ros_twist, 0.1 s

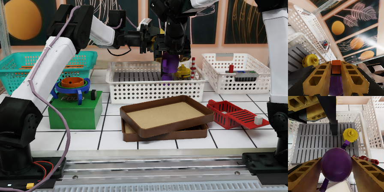R 406 -78 144, 62 0 -78, 0 -100 0, 62. L 512 -68 188, -8 -100 -3, -43 1 90, 18. Camera -572 51 403, 93 -4 -37, -4 -100 0

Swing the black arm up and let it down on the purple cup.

right_twist: {linear: {x: 0.001, y: 0.000, z: -0.010}, angular: {x: 0.00, y: 0.00, z: 0.00}}
right_gripper: {position: 0.048}
left_twist: {linear: {x: 0.000, y: 0.000, z: 0.000}, angular: {x: 0.00, y: 0.00, z: 0.00}}
left_gripper: {position: 0.013}
